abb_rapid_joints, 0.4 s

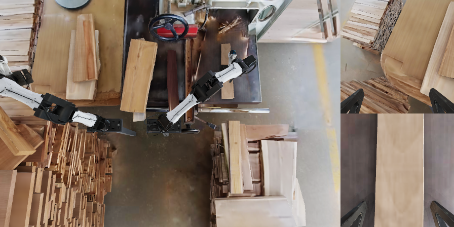R joints -55 141 117 -51 -20 -52, 357 -577 21, 41 2 -91, 0 -100 -2, 94. L joints 67 93 95 -61 18 41, 202 526 260, 47 34 -82, 39 -91 -15, 95. Camera -112 -217 1087, 17 0 -98, 1 -100 0
T_ROB_R: MoveAbsJ [-54.5,141.3,116.9,-51.4,-19.9,-51.9], vmax, fine, tool0;
T_ROB_R: g_MoveTo 93.8;
T_ROB_L: MoveAbsJ [67.0,92.9,94.9,-60.9,17.7,41.5], vmax, fine, tool0;
T_ROB_L: g_MoveTo 94.6;

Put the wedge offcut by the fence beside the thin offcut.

T_ROB_R: MoveAbsJ [-54.8,139.5,120.2,-56.8,-20.2,-52.3], vmax, fine, tool0;
T_ROB_R: g_MoveTo 94.2;
